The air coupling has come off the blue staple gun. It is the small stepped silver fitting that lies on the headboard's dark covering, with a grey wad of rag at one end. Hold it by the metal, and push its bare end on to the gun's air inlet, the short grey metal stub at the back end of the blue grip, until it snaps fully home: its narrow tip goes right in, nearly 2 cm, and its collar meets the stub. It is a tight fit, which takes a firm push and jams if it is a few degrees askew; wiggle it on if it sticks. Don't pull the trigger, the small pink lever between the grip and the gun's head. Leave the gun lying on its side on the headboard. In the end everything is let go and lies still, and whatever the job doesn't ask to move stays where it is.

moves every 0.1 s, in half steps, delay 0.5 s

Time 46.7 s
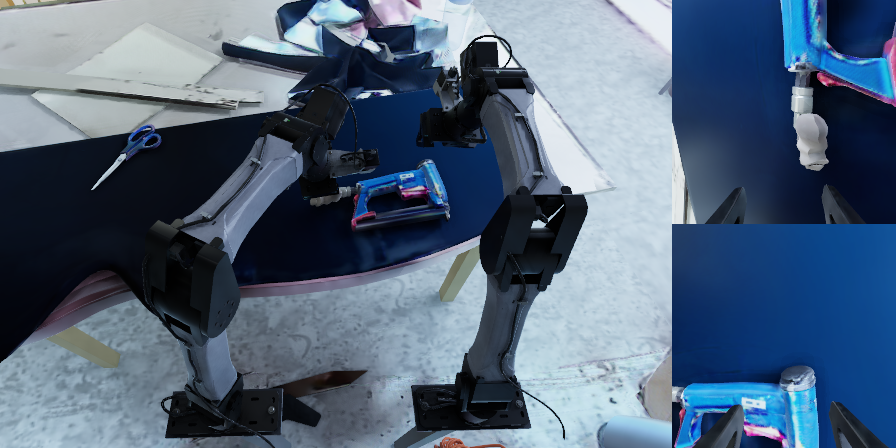C558 R550661401476588541597519515063 L493665378510589544515543411054

R500508502
R500508502
R500508502
R500508502
R500508502
R500504502
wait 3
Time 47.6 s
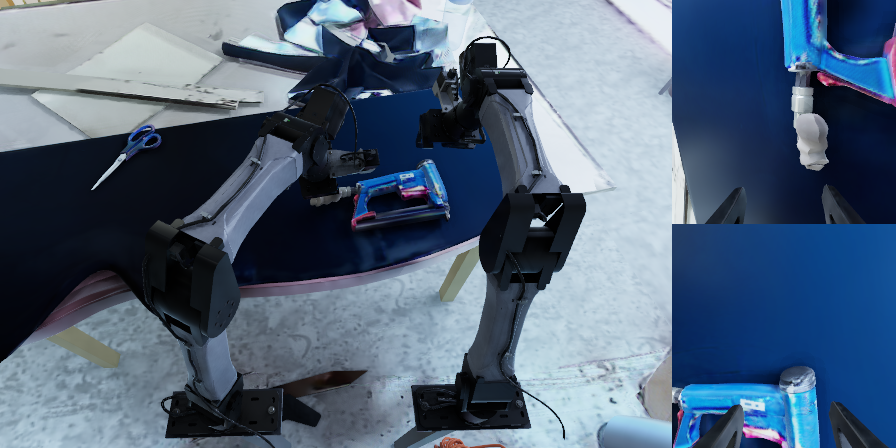C558 R550662402476588540597519515063 L493665378510589544515543411054

done
